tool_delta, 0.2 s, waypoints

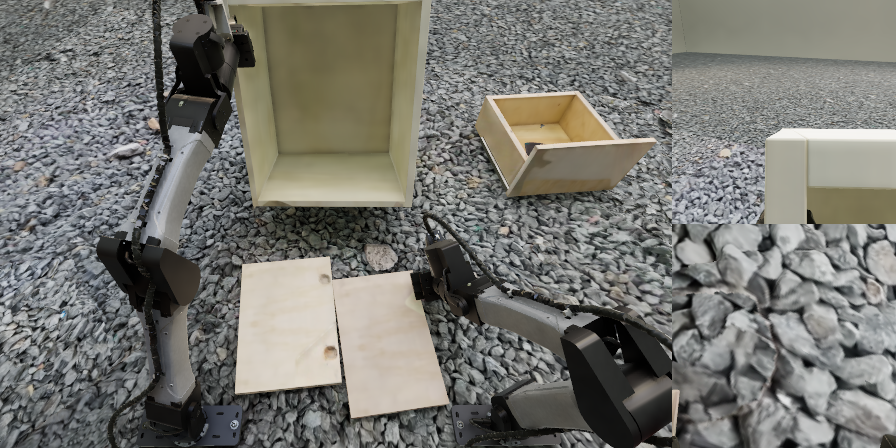R 226 796 396, 4 80 60, 97 -17 15, 91. L -204 346 696, 0 -8 100, 100 -1 0, 13. Camera 828, -2 82 57, 100 2 0

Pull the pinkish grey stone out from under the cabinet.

R533466488508507503502 L497502502499500500487
